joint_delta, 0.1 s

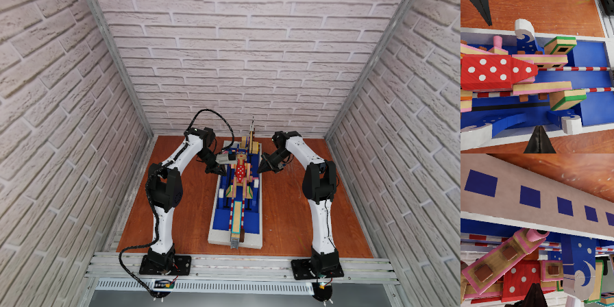R joints 9 135 120 -82 -43 81, 397 -91 112, -25 65 -72, -94 -35 1, 0. L joints -18 120 111 -82 39 76, 346 80 163, -23 -59 -77, -97 12 20, 0. Camera -118 50 890, 63 1 -78, 2 -100 1

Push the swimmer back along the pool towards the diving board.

R503515503493507497500 L499499487498513507500
